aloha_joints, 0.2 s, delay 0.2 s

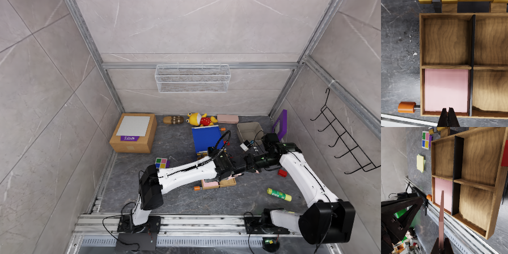R joints 3 73 59 -70 -50 1, 208 -165 206, 3 78 -62, 10 -62 -77, 3. L joints -71 113 108 -81 -21 -78, 188 -42 177, 36 7 -93, 14 -99 -2, 0. Camera -122 54 892, 65 1 -76, 1 -100 0
[-1.232, 1.977, 1.885, -1.420, -0.374, -1.361, 0.00, 0.045, 1.267, 1.036, -1.223, -0.879, 0.014, 0.03]

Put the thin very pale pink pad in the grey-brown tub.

[-1.234, 1.978, 1.893, -1.417, -0.379, -1.355, 0.00, 0.028, 1.282, 1.057, -1.253, -0.880, -0.010, 0.00]
